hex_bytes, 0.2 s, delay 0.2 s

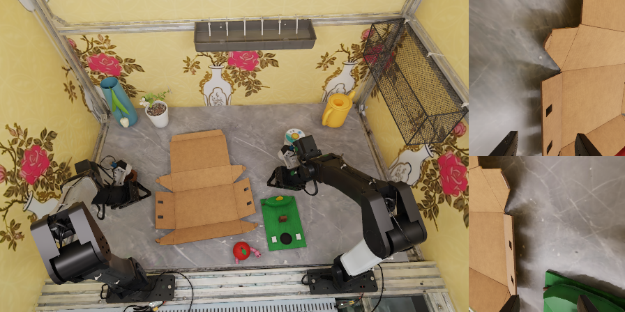R 128 838 432, -56 81 15, 83 54 14, 45. L -325 831 388, 52 79 33, 82 -57 7, 44. Camera 919, -1 84 55, 100 2 0

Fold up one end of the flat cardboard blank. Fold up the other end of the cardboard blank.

7EE7BE87086677981D7FE7C07E581E7AE7747D27F3
